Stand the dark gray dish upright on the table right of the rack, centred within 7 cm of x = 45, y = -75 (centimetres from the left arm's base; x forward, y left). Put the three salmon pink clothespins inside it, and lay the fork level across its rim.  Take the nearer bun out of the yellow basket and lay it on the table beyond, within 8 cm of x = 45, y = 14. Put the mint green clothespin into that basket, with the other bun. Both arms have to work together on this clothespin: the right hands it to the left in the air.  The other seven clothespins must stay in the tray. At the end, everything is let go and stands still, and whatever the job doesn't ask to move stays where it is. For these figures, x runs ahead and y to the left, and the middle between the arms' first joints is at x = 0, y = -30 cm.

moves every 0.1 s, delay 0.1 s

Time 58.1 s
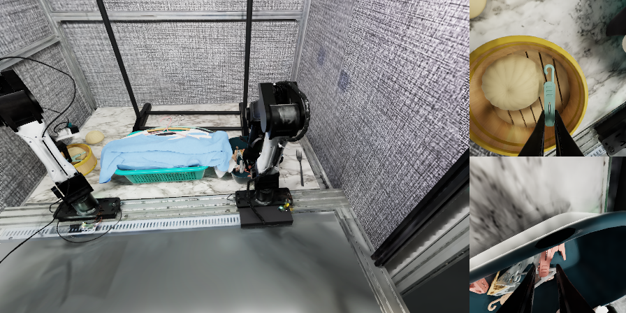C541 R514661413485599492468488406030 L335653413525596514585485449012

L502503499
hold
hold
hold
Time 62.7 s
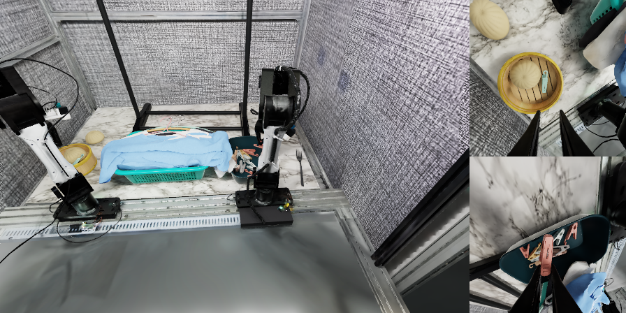C541 R527640431487599493473490404014 L335630413526596514585485449026

R515502533503492499490
R520502542503492499490
R515503533503494499490
R515503531503493499490
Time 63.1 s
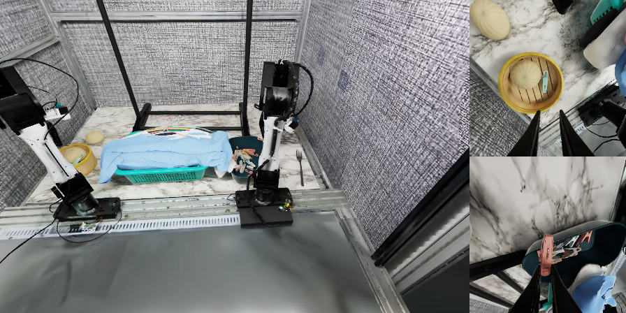C541 R532640442488599495479493402014 L335630413525596514585485449026

R515503533503493499490
R519503541502492498490
R514505530501494499490
R514505528500493499490
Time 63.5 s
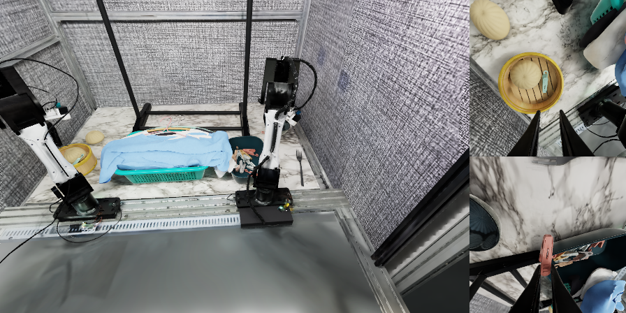C541 R537640453490599498485496401014 L335630413525596514585485449026

R515504529500493499490
R519504538501493499490
R520507539501492499490
R519507537500492499490
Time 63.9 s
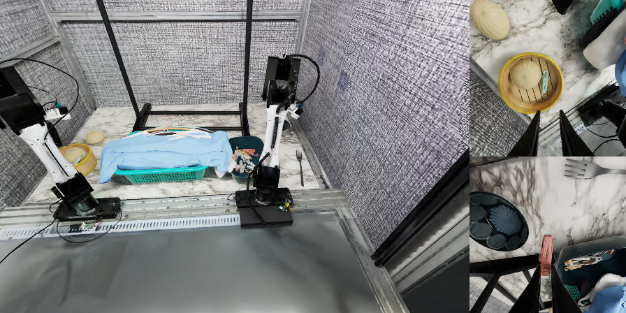C541 R542639464491600500490499400014 L335630413525596514585485449026

R517507532500492499490
R516509532499493499490
R516512531499493499490
R513513526498495499490
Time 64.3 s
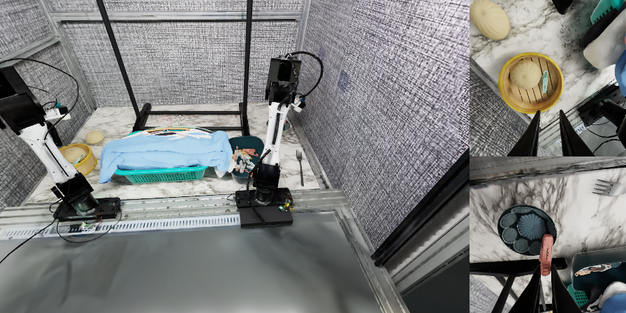C541 R549640478493600503497503400014 L335630413525596514585485449026

R509523516497496500490
R505528507497498500490
R503531504497499501490
R503527505
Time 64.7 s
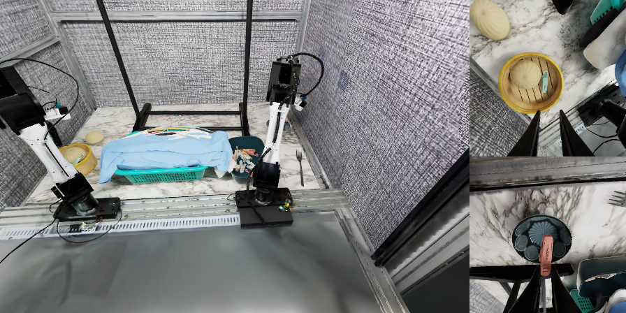C541 R551643480493600501500501400014 L335630413525596514585485449026

R502528505
R501527504
R500526503
R500525503
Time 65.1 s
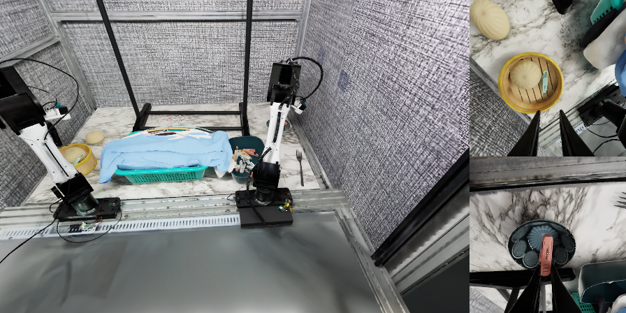C541 R551648481492600500500500400014 L335630413525596514585485449026

R500524503
R500524503
R500524503
R500522503
